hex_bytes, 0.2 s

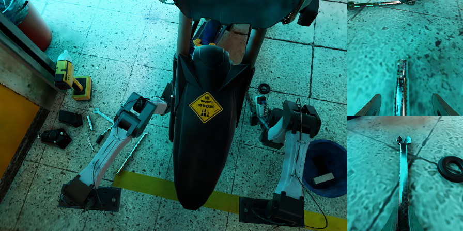R 349 1148 375, -23 56 80, 96 1 27, 15. L 68 1139 362, 79 61 -3, 1 -5 -100, 70. Camera 1165, -3 96 28, 100 3 0

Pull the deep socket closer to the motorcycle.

80C8007FD8077F87FE69A7AB82F6E98587D879F3DC
